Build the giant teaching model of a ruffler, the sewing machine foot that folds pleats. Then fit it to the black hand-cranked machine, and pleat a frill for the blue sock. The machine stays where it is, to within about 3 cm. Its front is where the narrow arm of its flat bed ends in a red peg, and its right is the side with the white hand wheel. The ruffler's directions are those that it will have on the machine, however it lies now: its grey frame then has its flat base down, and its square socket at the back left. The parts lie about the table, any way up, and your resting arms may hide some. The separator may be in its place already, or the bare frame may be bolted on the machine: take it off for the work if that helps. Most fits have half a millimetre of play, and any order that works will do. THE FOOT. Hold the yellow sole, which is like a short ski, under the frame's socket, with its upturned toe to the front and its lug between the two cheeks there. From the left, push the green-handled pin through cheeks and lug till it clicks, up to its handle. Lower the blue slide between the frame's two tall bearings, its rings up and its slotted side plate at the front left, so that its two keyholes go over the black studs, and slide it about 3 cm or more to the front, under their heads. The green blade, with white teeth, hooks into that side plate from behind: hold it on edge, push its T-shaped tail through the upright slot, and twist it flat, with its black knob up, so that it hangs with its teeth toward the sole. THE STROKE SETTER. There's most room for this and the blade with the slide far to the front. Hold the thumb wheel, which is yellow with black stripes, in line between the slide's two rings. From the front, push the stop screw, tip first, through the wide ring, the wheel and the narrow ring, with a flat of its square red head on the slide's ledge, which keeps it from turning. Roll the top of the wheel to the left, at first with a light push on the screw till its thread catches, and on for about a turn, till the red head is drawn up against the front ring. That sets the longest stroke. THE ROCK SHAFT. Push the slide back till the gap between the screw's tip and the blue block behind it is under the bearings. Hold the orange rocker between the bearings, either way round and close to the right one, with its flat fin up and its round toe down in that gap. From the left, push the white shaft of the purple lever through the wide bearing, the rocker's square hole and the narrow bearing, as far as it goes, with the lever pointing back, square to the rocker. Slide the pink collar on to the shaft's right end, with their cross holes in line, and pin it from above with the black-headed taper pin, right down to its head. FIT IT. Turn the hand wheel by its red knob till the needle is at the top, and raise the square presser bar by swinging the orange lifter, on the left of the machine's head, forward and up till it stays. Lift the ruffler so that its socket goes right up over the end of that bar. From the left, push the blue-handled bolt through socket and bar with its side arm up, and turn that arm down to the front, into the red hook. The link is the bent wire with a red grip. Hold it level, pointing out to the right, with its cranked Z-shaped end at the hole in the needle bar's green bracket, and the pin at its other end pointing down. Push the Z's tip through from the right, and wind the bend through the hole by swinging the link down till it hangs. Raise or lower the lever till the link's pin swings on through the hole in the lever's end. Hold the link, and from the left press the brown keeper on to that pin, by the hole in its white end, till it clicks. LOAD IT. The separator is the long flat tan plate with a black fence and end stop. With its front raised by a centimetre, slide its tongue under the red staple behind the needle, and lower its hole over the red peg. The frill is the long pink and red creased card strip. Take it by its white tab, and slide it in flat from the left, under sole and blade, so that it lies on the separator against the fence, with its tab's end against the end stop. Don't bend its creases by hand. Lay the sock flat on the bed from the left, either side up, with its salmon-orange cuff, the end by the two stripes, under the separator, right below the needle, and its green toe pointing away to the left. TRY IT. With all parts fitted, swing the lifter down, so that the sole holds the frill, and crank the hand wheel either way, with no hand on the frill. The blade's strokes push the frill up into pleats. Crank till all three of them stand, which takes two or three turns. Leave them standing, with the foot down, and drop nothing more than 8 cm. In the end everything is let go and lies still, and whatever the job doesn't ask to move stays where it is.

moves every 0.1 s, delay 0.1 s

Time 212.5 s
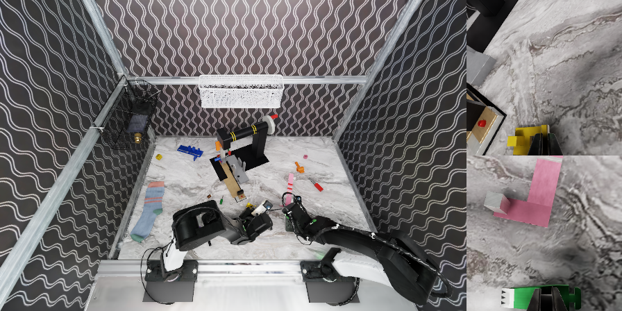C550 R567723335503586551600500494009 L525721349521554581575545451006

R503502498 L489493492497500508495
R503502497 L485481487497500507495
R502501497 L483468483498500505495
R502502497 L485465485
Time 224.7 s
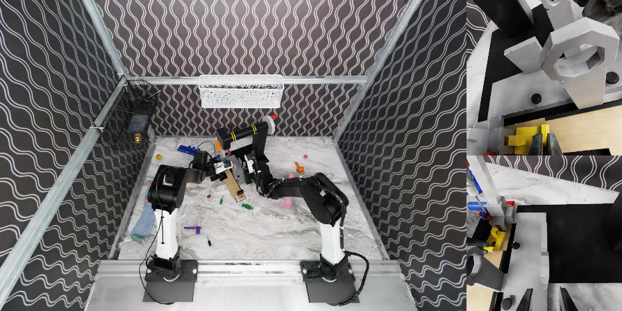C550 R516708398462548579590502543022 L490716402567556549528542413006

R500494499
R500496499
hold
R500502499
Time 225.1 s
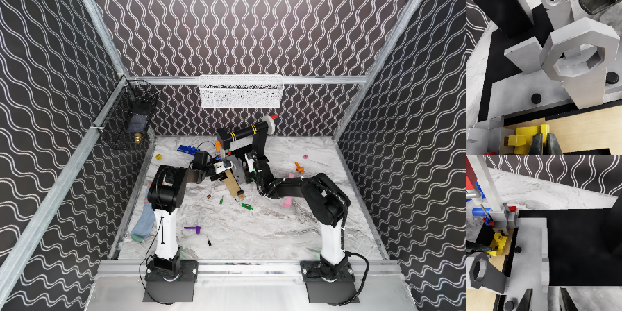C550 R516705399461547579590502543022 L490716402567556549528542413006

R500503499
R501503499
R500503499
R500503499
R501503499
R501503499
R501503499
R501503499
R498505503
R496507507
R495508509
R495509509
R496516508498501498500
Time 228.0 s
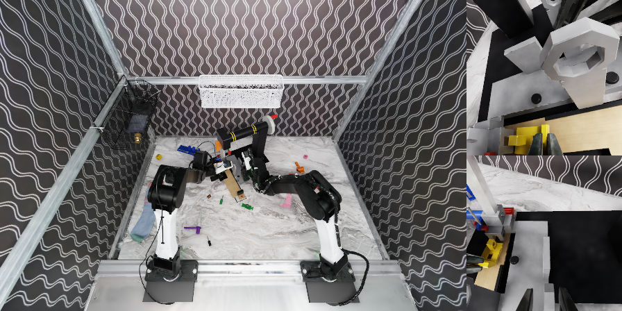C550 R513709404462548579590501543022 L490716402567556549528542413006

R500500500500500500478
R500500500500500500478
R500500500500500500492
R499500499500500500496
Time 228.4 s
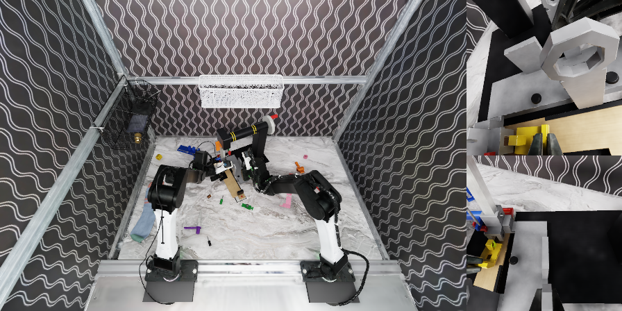C550 R513709404462548579590502543006 L490716402567556549528542413006

R499500499500500500496
R499500499500500500496
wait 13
R499497499
R499494499
R499490499
R498487499
R498488499
R499488499
R499488499
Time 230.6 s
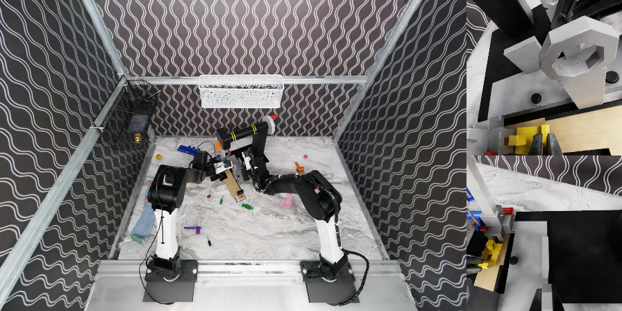C550 R513709404462548579590502543006 L490716402567556549528542413006

R499489499
R499489499
R499489499
R499489499
R499490499
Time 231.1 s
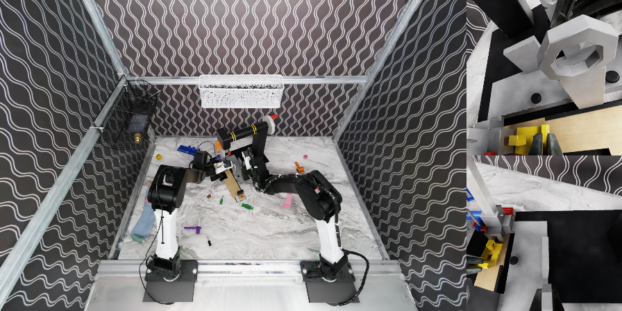C550 R513708404462549578590502543006 L490716402567556549528542413006

R500490500
R501491500
R501491500
R500492500
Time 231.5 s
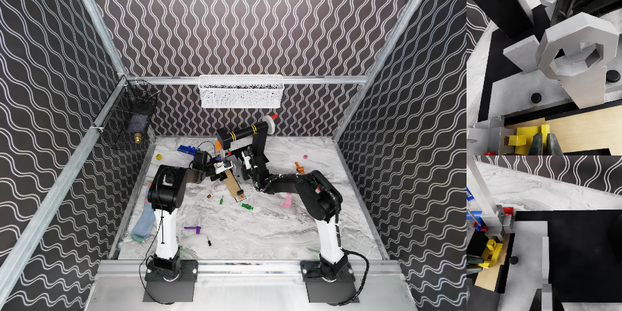C550 R513708404462550578590502543006 L490716402567556549528542413006

R501492500
R501492501
R501492500
R500492500
R500492500
R501492500
R501492501
R501489501
R501487500
R500485500
R501483500
R501483500
R501484501
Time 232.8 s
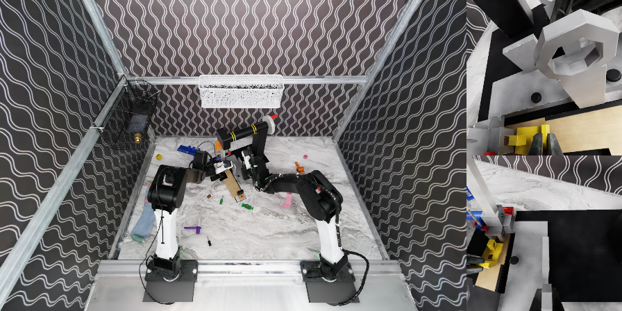C550 R513708404462550578590501543006 L490716402567556549528542413006

R500484501503500501495
R500485501503500501495
R500485501503500502495
R500485501503500502495
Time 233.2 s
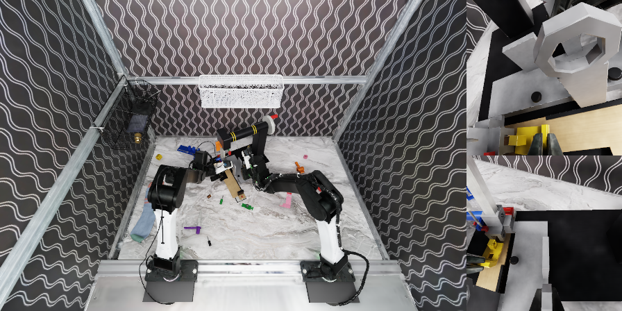C550 R513707404463551578590501543006 L490716402567556549528542413006

R500485501503500502495
R500485501503500502495
R500485501503500502495
R500485501503500502495
R499485500503500502495
R499485500503500502495
R499486501503500502495
R500486501503500502495
R500486501503500502495
R500486501503500502495 L500498504504500500495
R500486501503500502495 L500495508507500500495
R500486501503500502495 L499500506506500500495
R499486501503500502495 L499506503503500500495
R499486500503500502495 L499506504
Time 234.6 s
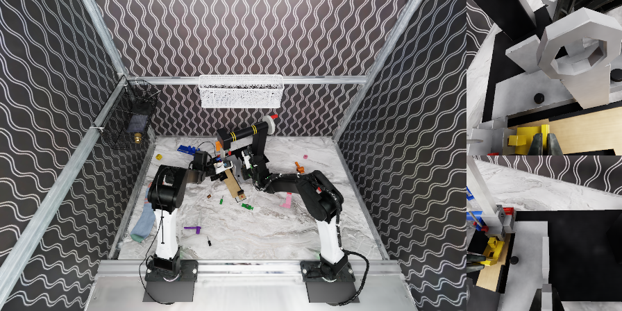C550 R513707404463551578590501543006 L490715403568554550528544415006

R499486500503500502495 L499506505
R500486501503500502495 L498504506
R500486501503500502495 L498501507
R500485501503500502495 L497500506
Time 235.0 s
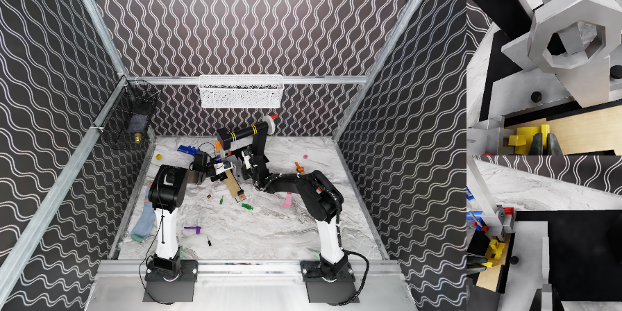C550 R513707404463551578590501543006 L490717403568554550528544415006

R499485501503500502495 L496500506
R500486501503500502495 L496500506
R500486501503500502495 L496500505
R500486501503500502495 L499500505
R499486500503500502495 L501500505
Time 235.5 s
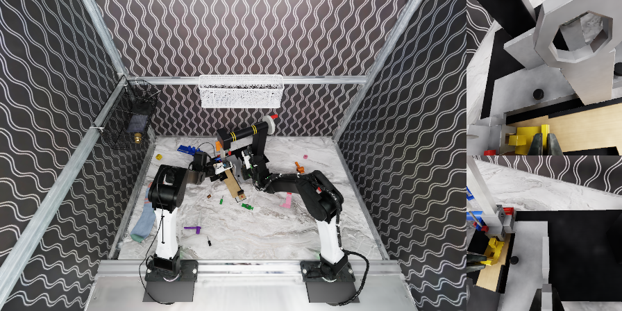C550 R513707404463551578590501543006 L489717403567554550529544415006

R499486500503500502495 L500499509502497500495
R499486501503500502495 L499498512503494500495
R500486501503500502495 L498497515503491500495
R500486501503500502495 L497497515503490500495
R500486501503500502495 L497498513503492501495
R500486501503500502495 L499500507502495501495
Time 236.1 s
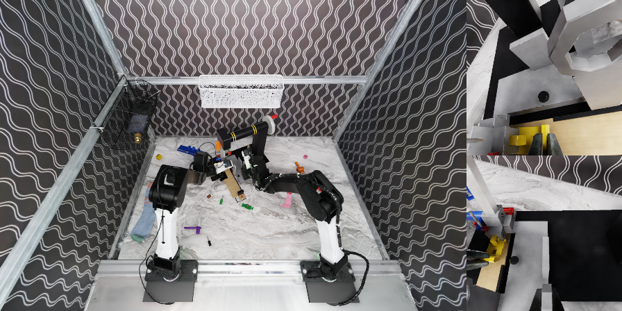C550 R513707404463551578590501543006 L490716404565554554532544416006

R500486501503500502495 L501501503502497500495
R499486501503500502495 L501501502
R499486501503500502495 L500501502
R499486501503500502495 L500501502
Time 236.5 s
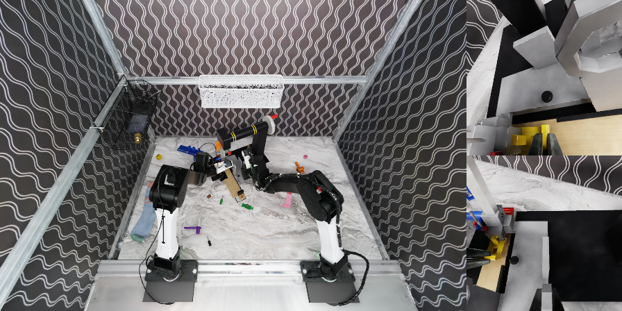C550 R513707404463551578590501543006 L490717405564553556534545418006

R500486501503500502495 L499501503
R500486501503500502495 L499501503
R500486501503500502495 L499501502
R499486501503500502495 L499501502
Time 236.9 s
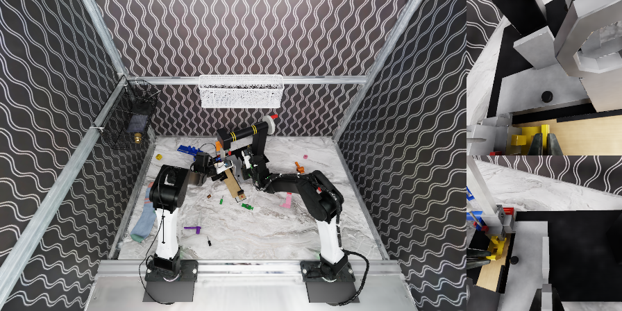C550 R513707404463551578590501543006 L490717405563553556535545418006

R499486500503500502495 L499501502
R499486501503500502495 L499501502
R500486501503500502495 L499501502
R500486501503500502495
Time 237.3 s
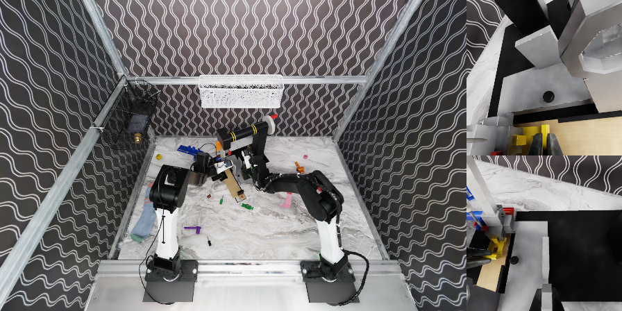C550 R513707404463551578590501543006 L490717405563553557535546418006

R500486501503500502495
R499486501503500502495
R499486501503500502495
R499486501503500502495 L500501502499499500495
R500486501503500502495 L500501504499498500495
R500486501503500502495 L499501505499497500495
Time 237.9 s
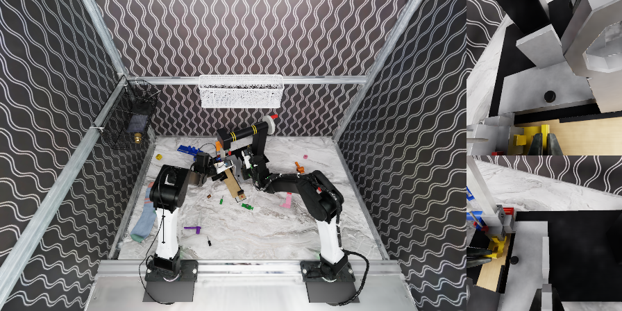C550 R513707404463551578590501543006 L489717406563553557536546419006

R500486501503500502495 L499501505499497501495
R499486501503500502495 L499501505
R500486501503500502495 L499501504
R499486501503500502495 L499501503
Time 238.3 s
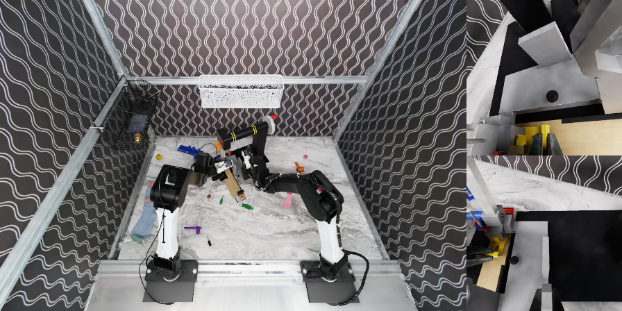C550 R513707404463551578590501543006 L489717406561553559537546419006

R500486501503500502495 L499501503
R499486501503500502495 L500501502
R500486501503500502495
R499486501503500502495
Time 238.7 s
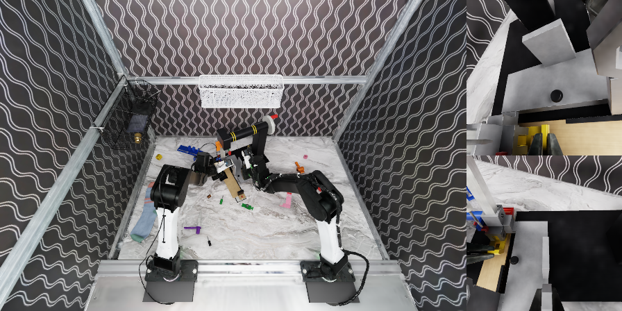C550 R513707404463551578590501543006 L489717407560553559538547420006

R500486501503500502495
R499486501503500502495
R500486501503500502495
R499486501503500502495
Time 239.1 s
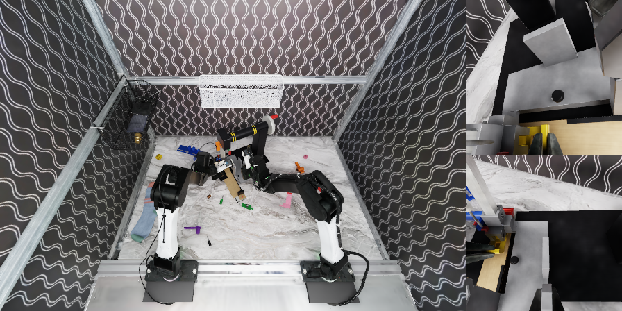C550 R513707403463551578590501543006 L489717407560553559538546420006

R500486501503500502495
R499486501503500502495
R499486501503500502495
R499486501503500502495
R500486501503500502495 L501501498
R500486501503500502495 L501500497
R500486501503500502495 L501500497
R499486501503500502495 L501500497
R499486501503500502495 L501500497
R499486501503500502495 L501500497
R500486501503500502495 L501500497
R500486501503500502495 L501500497
R500486501503500502495 L501500498
R499486501503500502495 L501500498
R499487500503500502495 L501500498
R499486501503500502495 L500501498
R500486501503500502495 L501500498
R500486501503500502495 L500500498
R500487501503500502495 L500501498
R499486501503500502495 L500501498
R500486501503500502495 L500501498
R499486501503500502495 L500500498
R500486501503500502495
R499486501503500502495
R500486501503500502495
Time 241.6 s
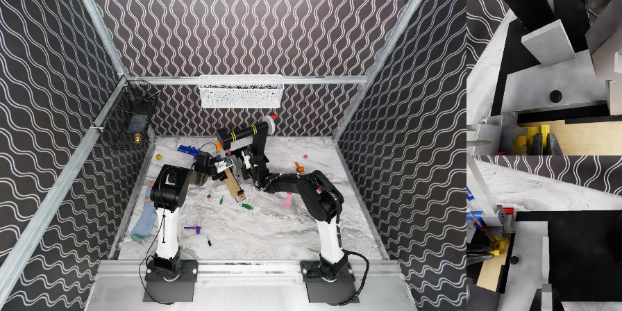C550 R513707403463551578590501543006 L489717407560554559538546420006

R499486501503500502495
R500488501503500502495 L500501500499500500514
R499489501503500502495 L500501500499500500508
R500489501503500502495 L500500500500500500505
R499489501503500502495 L500496503
R500489501503500502495 L500495504
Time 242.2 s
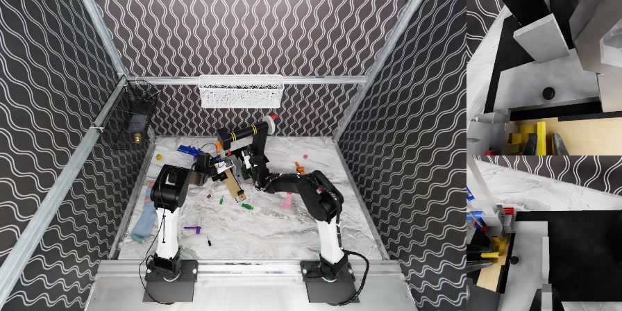C550 R513707403463551578590501543006 L489718406560556557538544418014

R499489501503500502495 L500495504
R500489501503500502495 L500496504
R499489501503500502495 L500496504
R500489501503500502495 L500496504
R499489501503500502495 L500495504
R500489501503500502495 L500496504
R499489501503500502495 L500496503
R500489501503500502495 L500497503
R499489501503500502495 L500498502
